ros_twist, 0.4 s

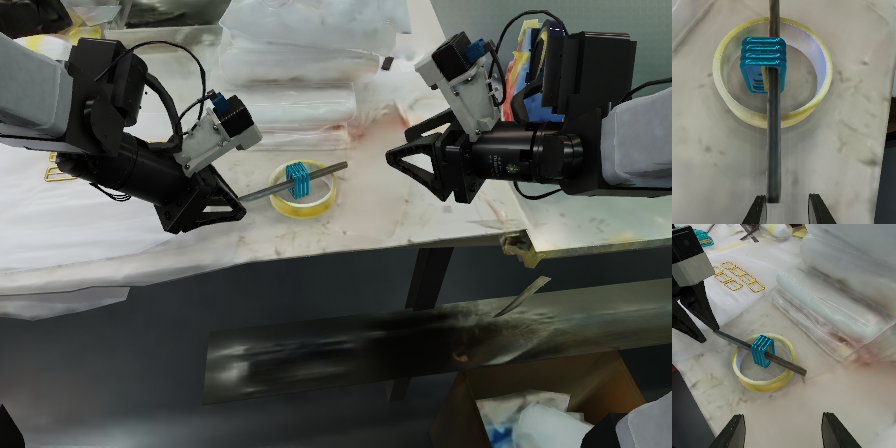R 358 -98 119, 49 78 -39, 85 -53 -2, 45. L 342 100 34, 29 -63 -72, -88 -47 6, 25. Camera -74 -12 484, 66 -2 -75, 0 -100 3

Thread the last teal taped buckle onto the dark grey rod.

right_twist: {linear: {x: 0.000, y: 0.000, z: 0.000}, angular: {x: 0.00, y: 0.00, z: 0.00}}
right_gripper: {position: 0.046}
left_twist: {linear: {x: -0.019, y: 0.034, z: 0.102}, angular: {x: -0.01, y: -0.02, z: -0.01}}
left_gripper: {position: 0.026}
